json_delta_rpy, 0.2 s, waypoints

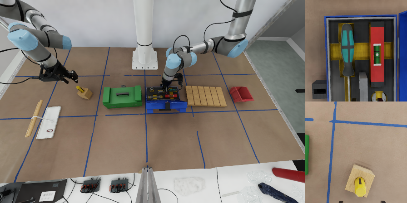R 412 -502 202, 0 1 -100, 7 -100 -1, 59. L 437 147 106, 3 -3 -100, 100 -3 3, 34. Camera 856 -3 807, -42 7 -91, 6 100 5

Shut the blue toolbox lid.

{"right": {"position": {"x": 0.1, "y": 0.1, "z": 0.0}, "grip": 0.66}, "left": {"position": {"x": 31.5, "y": -0.8, "z": 42.9}, "rotation": {"roll": 0.9, "pitch": 0.1, "yaw": -18.4}}}
